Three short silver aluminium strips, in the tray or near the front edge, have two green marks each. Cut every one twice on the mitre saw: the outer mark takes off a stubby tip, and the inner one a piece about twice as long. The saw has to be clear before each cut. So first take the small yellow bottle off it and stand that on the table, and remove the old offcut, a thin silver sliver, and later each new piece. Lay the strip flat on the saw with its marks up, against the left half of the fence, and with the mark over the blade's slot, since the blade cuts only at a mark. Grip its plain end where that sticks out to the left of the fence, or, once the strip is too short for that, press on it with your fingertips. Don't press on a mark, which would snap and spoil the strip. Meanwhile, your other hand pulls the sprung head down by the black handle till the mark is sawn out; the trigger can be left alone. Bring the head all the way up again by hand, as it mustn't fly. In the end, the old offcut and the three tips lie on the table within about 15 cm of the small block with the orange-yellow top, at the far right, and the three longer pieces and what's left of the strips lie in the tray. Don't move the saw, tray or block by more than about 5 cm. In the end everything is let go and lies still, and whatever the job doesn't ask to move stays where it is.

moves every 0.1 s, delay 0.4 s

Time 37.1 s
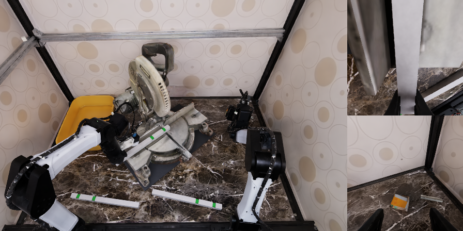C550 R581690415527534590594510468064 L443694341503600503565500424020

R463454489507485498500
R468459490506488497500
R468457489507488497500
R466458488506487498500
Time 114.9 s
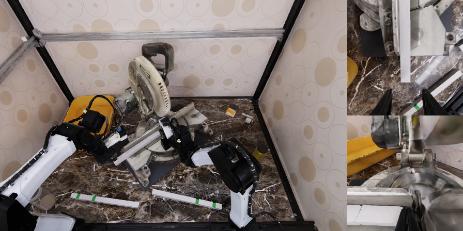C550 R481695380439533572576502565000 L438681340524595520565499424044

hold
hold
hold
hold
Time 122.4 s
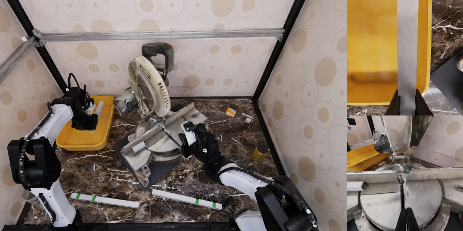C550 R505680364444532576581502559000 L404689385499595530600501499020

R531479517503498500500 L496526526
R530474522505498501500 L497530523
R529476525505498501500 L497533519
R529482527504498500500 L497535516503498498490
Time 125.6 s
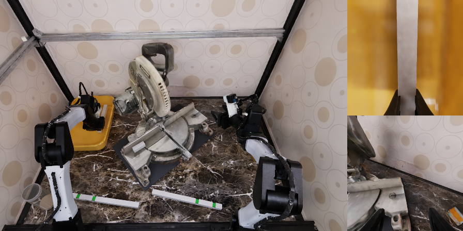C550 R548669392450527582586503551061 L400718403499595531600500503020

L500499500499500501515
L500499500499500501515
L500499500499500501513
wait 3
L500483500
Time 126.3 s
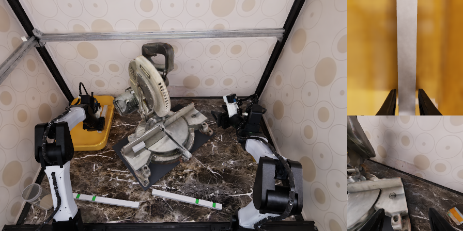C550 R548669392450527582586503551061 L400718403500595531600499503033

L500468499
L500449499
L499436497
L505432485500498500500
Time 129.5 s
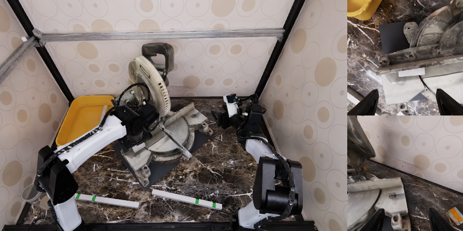C550 R548669392450527582586503551061 L460678357483594531583497556082

L502500496502496504500
L501499497502496504500
L500500496501497504500
L501500496501497504500
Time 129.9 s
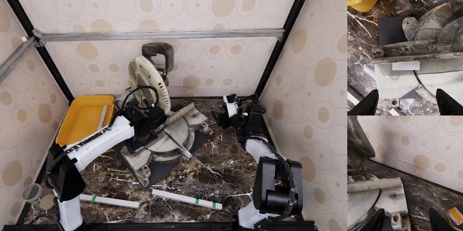C550 R548669392450527582586503551061 L465679356480593530579497561082

L500500496501498504500
L498499497501498505500
L495498498501499505500
L493498499501499505500
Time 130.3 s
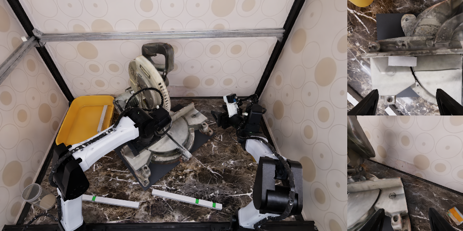C550 R548669392450527582586503551061 L467680356479593530577497564082

L492498498501500504500
L492498498501500504500
L492498498501500504500
L493498498500500504500
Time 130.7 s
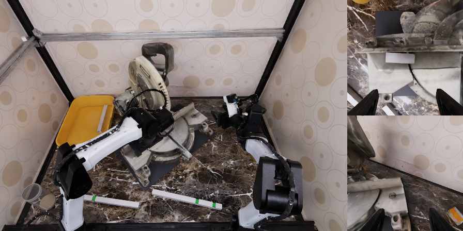C550 R548669392450527582586503551061 L469680355479593529576497565082

L494499497500500503500
L496499498
L498499499
hold
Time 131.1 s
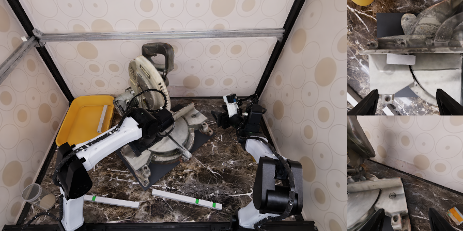C550 R548669392450527582586503551061 L468680355477593530576498565082

hold
hold
L493511506500502500500
L488521512500504500500
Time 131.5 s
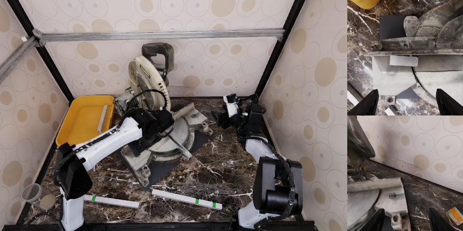C550 R548669392450527582586503551061 L467680355475592530576499565082

L487524516500505499500
L491519521503504496500
L497512521504504494500
L501508517504504494500
L503506515504504495500
L503502512504503495500
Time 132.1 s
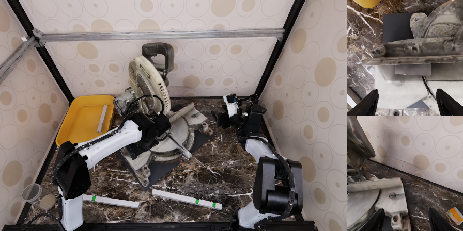C550 R548669392450527582586503551061 L462689356471592527577506564082

L503502510503503495500
L503501509503502495500
L503501508503501496500
L503502508502501496500
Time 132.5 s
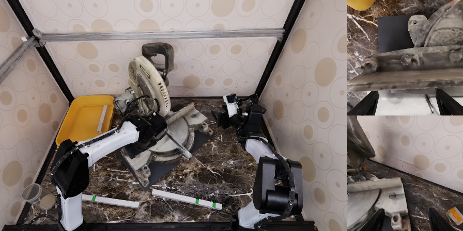C550 R548669392450527582586503551061 L461694359473592528579504562082

L502503508502501496500
L502501507502501496500
L502500506502501496500
L502499505501501497500
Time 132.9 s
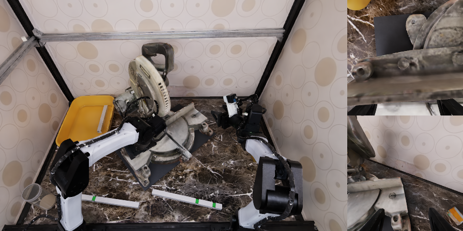C550 R548669392450527582586503551061 L460696360474592529579503561082

L502499504501501497500
L502499504
L502499504
L502497503
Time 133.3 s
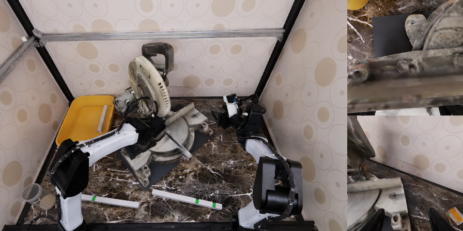C550 R548669392450527582586503551061 L460697360474592530580502561082

L502496502
L502496500500500498460
L502496500500500498460
L502496500500500498460
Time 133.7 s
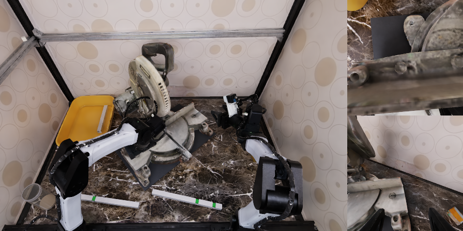C550 R548669392450527582586503551061 L460697361475592531580501560082

L502496500500500498460
L502496500500500498460
L502496500500500499460
L502496500
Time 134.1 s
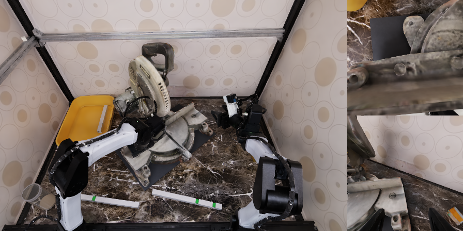C550 R548669392450527582586503551061 L460697361475592531580501560058

L502496501
L502496501
L502496501
L502497501
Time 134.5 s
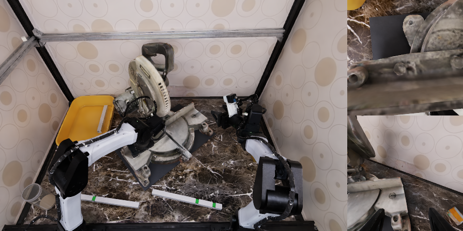C550 R548669392450527582586503551061 L460697361476592531580501560058

L501498501
hold
hold
hold
L500485494
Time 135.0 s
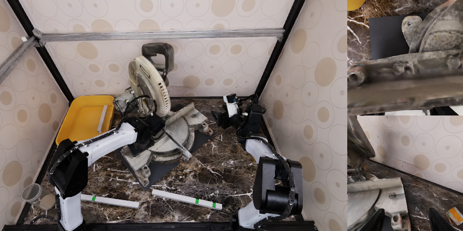C550 R548668392450527582586503551061 L461696361477592531580500560058

L500469488
L489453481
L478446475500501500490
L464461482499504501490
L456480494498506503490
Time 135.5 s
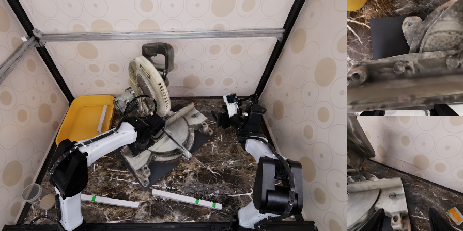C550 R548668392450527582586503551061 L461694361477592531580500560058

L453497504497508504490
L454510509495510505490
L460511513496513504490
L463508516498514502490
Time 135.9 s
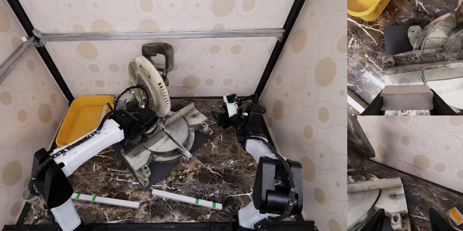C550 R548668392450527582586503551061 L455677356481592535581495559058

L464507519500515501490
L465507520500515501490
L466508521500516501490
L467511523500516500490
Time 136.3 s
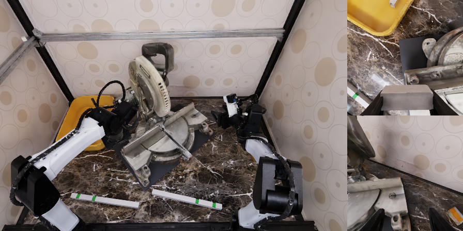C550 R548668392450527582586503551061 L439676358479592533584500555058

L467513524501516500490
L467513525501516500490
L469514526502516500490
L470515528502516500490
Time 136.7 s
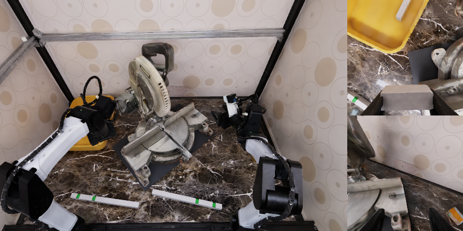C550 R548668392450527582586503551061 L425676363482592534588500547058

L470519529501516500490
L482520523500513500490
L482522525500513500490
L479520527501513500490
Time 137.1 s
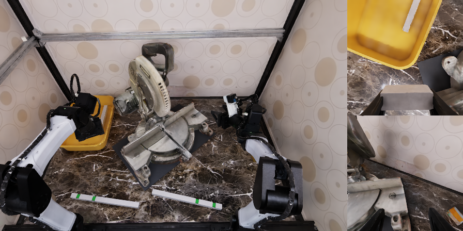C550 R548668392450527582586503551061 L411677368485592536592500538058

L473521532501513499490
L465521535501513500490
L466518537503514500490
L467517536504515500490
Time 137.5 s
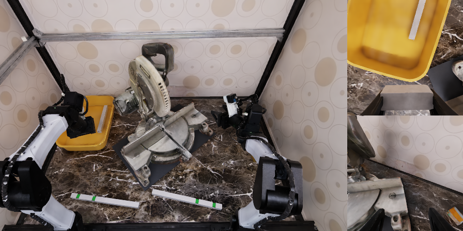C550 R548668392450527582586503551061 L403680372488592536596501529058

L480513528504512499490
L480515528503512499490
L478517529503512499490
L471521533503512499490
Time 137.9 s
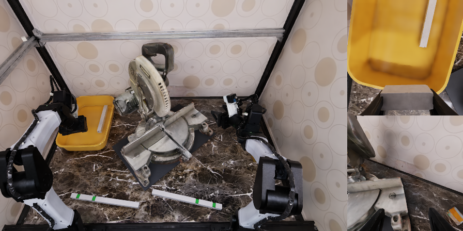C550 R548668392450527582586503551061 L390685379491593535598501521058

L472534528502510499490
L479543524502509499490
L488548521502509499490
L494549518503507499490
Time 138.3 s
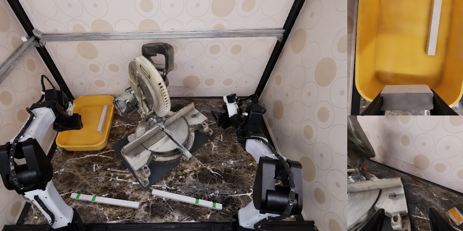C550 R548668392450527582586503551061 L382688384495593537599501513058

L499549513502505498490
L500545509502504498490
L499539509502503498490
L499534509503502498490
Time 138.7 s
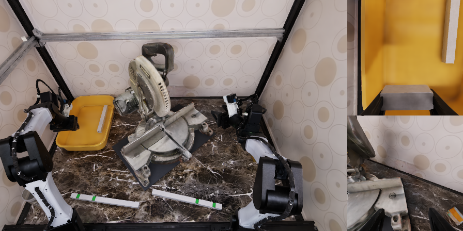C550 R548668392450527582586503551061 L375697389496593537600501507058

L499528508502502498490
L500528506
L501527505
L501529504
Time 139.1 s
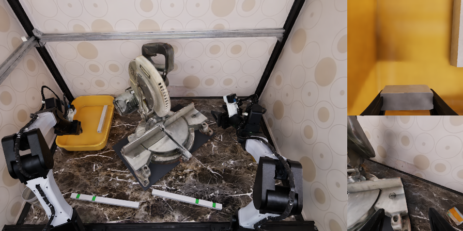C550 R548668392450527582586503551061 L375706390497593537600501504058

L502530503
L502530503
L502530502
L502526502
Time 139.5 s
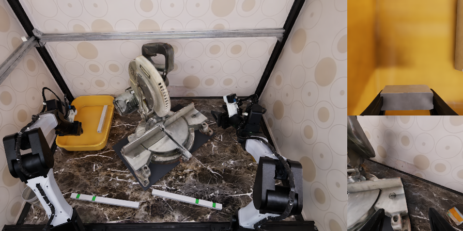C550 R548668392450527582586503551061 L374708391497592538600502504058

L502523502
L502521502
L502520502
L502521501
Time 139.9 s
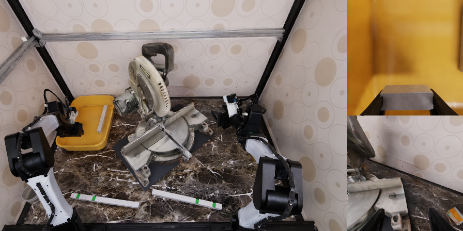C550 R548668392450527582586503551061 L374711391497592538600502504058

L502521501
L502519500
L501511500
L500502502
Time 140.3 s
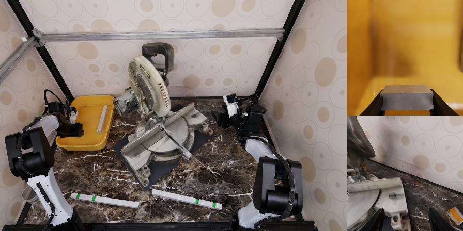C550 R548668392450527582586503551061 L374712391497592539600502504058

L500497503
L500497501
L500498500
hold
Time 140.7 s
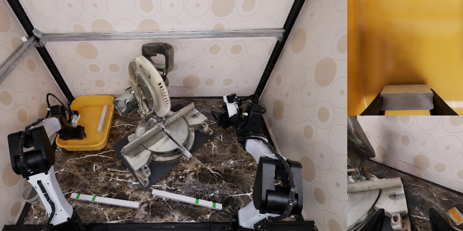C550 R548668392450527582586503551061 L375718391500593537600499503058

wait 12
L500499500500499500515
L500498500501499500515
L500498500501499501514
hold
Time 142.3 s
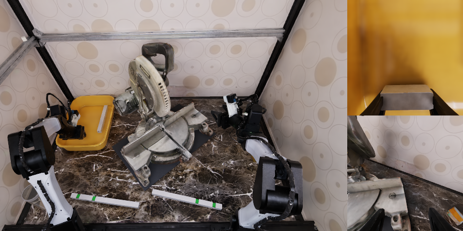C550 R548668392450527582586503551061 L375717391500592538600499502058

L499498500
L499497502
L499478502
L499461501
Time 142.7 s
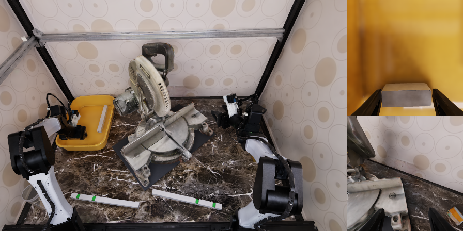C550 R548668392450527582586503551061 L375718391500593538600499502072

L499440500
L499426502
L512435489499507500500
L526454473496513500500
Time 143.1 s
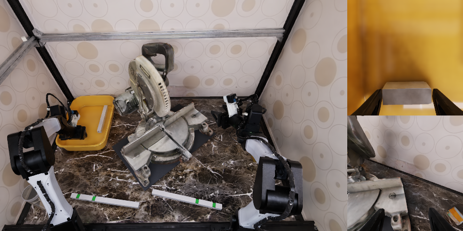C550 R548668392450527582586503551061 L375716391500593538600499503072

L537482460492518500500
L544500459492521499500
L542510464492521499500
L540511467494522499500
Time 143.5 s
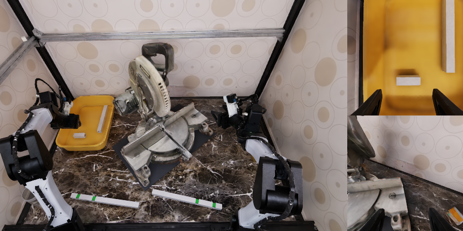C550 R548668392450527582586503551061 L374693392497590544600502502072

L538506470496522500500
L536503472497521500500
L538501472498521500478
L538502472498522500478
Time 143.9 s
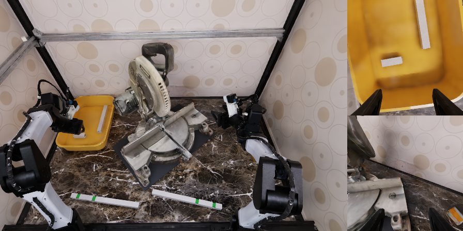C550 R548668392450527582586503551061 L385690381503592539599503485072

L537505471497521499488
L538504471497521499500
L539504471496521499500
L538504471496521499500
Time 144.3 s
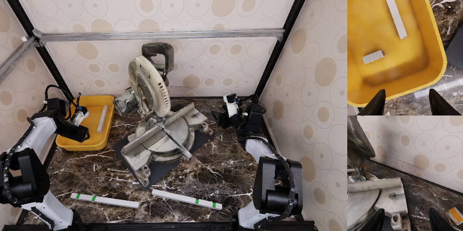C550 R548668392450527582586503551061 L396690372509593536594504466057

L539504471496521499500
L539505470496521500500
L538506470495520500500
L538505470495520500500
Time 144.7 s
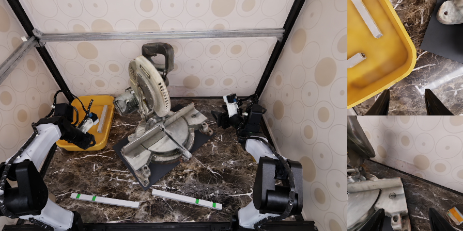C550 R548668392450527582586503551061 L407690363514593533586505449051

L538505470495520500500
L536505471495519500500
L537505471495519500500
L537505470495519500500
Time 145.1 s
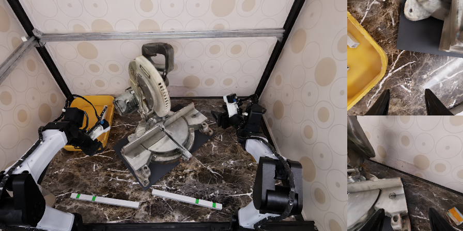C550 R548668392450527583586503551061 L418689355519594529574506433051

L536506471495519500500
L536506470494519501500
L536505471494519501500
L534505472494518502500
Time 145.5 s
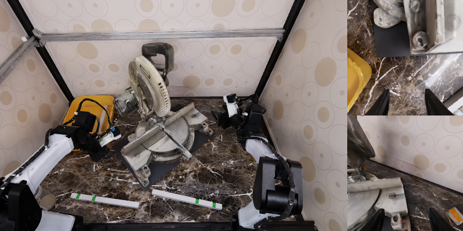C550 R548668392450527583586503551061 L430689348523594525559507420051

L534505471495518502500
L534504472495518502500
L532504474496517502500
L532503475496517503500
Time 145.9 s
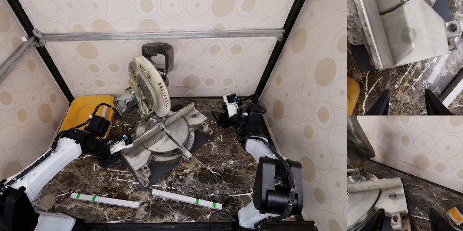C550 R548668392450527583586503551061 L442689340527595518542506409051

L534503475496518503500
L533503477496517504500
L534503479496517504500
L533503479496517504500
